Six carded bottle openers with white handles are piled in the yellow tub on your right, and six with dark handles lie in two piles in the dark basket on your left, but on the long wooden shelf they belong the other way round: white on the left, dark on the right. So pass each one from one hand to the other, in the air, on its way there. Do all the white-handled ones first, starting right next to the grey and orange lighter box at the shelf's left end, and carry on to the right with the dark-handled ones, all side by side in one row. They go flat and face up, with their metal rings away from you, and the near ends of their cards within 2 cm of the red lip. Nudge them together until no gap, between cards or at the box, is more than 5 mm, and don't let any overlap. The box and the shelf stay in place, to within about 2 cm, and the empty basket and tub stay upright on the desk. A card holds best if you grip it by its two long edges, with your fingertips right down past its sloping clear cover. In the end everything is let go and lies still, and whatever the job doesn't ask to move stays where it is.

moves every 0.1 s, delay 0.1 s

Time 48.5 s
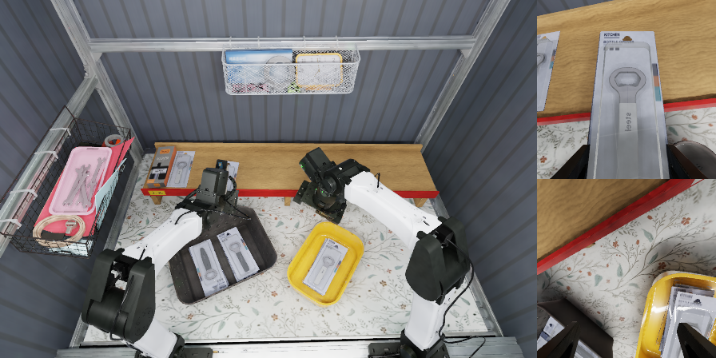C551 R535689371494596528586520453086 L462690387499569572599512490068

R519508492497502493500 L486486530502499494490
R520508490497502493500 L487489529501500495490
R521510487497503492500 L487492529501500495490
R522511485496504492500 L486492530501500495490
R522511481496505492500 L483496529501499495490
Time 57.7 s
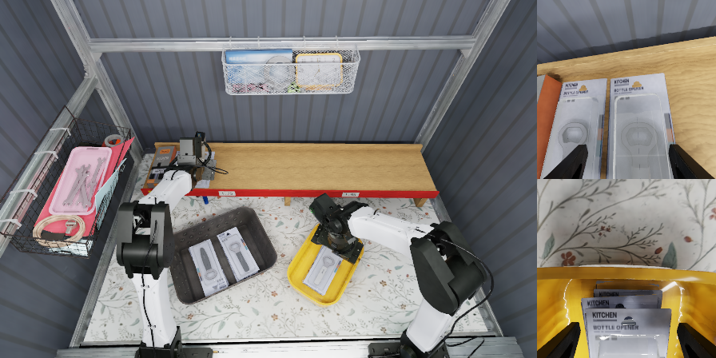C551 R552717352514598517583498444086 L439696422488568573598520497075

L496501499
L497501499
L498501499
L498501499
L498501499
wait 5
R500500500500500500468 L504497499500500500513
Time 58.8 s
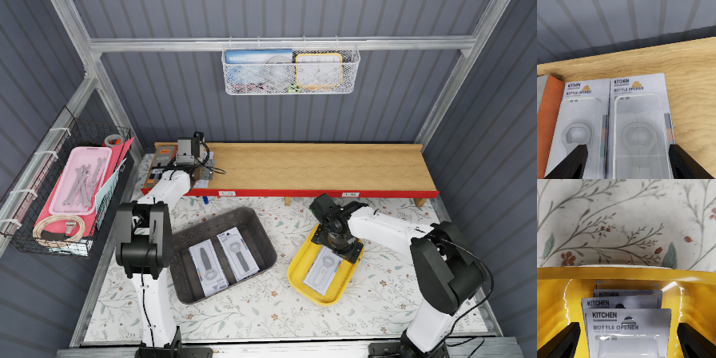C551 R552717352514598517583498444086 L438696422488568573598520497075

R500500500500500500468 L509494499500500500513
R500500500500500500482 L513481499499500500508
R500500500500500500488 L518469499
R500497500500500500488 L517460496
R500495500500500500488 L520451497504502499500
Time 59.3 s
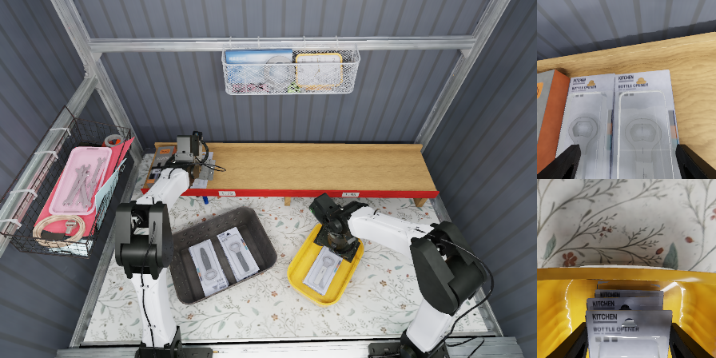C551 R552717352513598517583498444067 L437695421485571569598522498088

R500487500 L525449487507504498500
R499478500 L529445478510505498500
R499477501 L527442482512504497500
R498472502 L528444480514504497500
R499470501 L528452478514504497500
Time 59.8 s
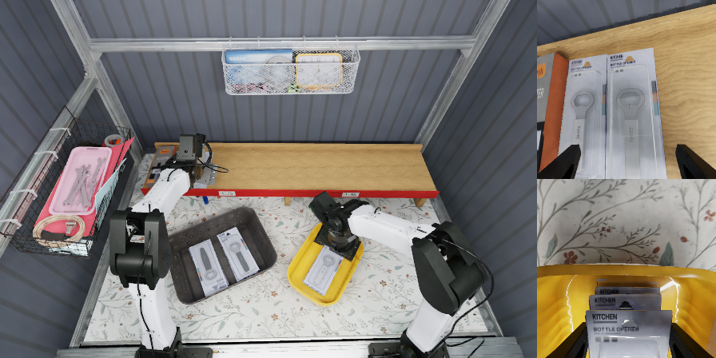C551 R552715352514598516583497444067 L440691411485575565597524494088

R499468501 L529461469512505498500
R499473500 L527459482513504497500
R498475500 L527455485516504497500
R498477500502499502490 L526456482516504496500
R496475501502499503490 L528461472515505496500
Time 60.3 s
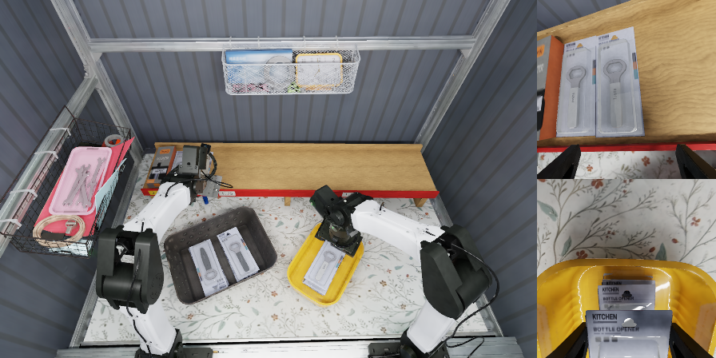C551 R552709352514598517583497444067 L445690397486575565596526490088

R496477502503499503490 L526459482515504496500
R493476503503498503490 L526459484516504495500
R491477502503498504490 L527461482516504495500
R490476503503497504490 L529466472515505495500
R491478502502498504490 L526464481515504495500
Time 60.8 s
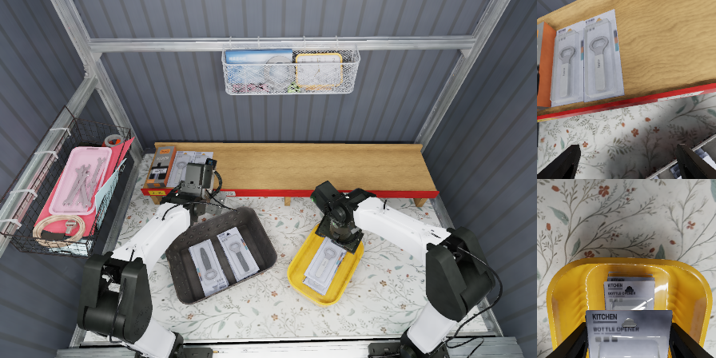C551 R551704353513597518583499444067 L450689383488574566595528485088

R489478503503497504490 L527462483515503494500
R486479503503497504490 L528464482515502494500
R484479503503496505490 L531469473513503494500
R485481502503496504490 L527469479513503494500
R483482502503496505490 L526470479512502493500
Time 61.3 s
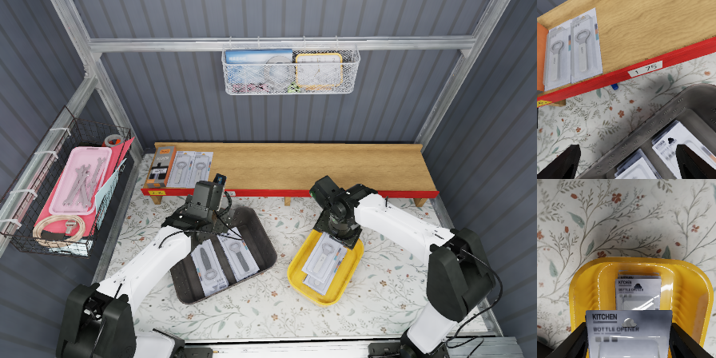C551 R549700355510597521584503445067 L457687370491572569593531480088

R481483503502496505490 L527473477511502493500
R478482505503495505490 L532475469510503494500
R480484504503496505490 L527475477510502493500
R479489504502495504490 L526475477510501493500
R478491504502495504490 L527477476509500493500
